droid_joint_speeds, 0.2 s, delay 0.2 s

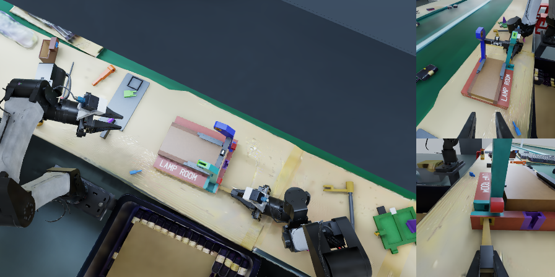R joints 38 124 32 67 -54 -22, 210 -44 20, -8 97 -25, 100 9 1, 13. L joints 24 68 53 -80 66 95, 209 309 215, 34 -84 -41, -93 -37 0, 25. Camera 64 -26 1053, 24 12 -96, 45 -89 0

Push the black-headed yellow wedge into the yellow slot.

[0.08, 0.03, 0.06, 0.01, 0.07, 0.05, 1.00, 0.00, 0.00, 0.00, 0.00, 0.00, 0.00, 0.73]
